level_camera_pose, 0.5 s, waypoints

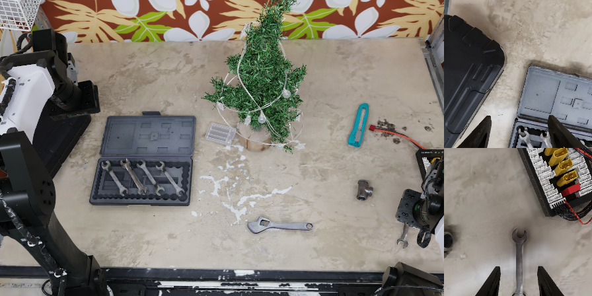R 388 807 297, 17 92 35, 91 -1 -42, 40. L -363 721 535, -5 95 32, 98 -1 19, 59. Camera 853, -4 86 51, 100 4 0
R597702324517592535591499458040 L409680384495595532598499519059

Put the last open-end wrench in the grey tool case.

R598707324518592536590500457040 L409680384495595531598499519060
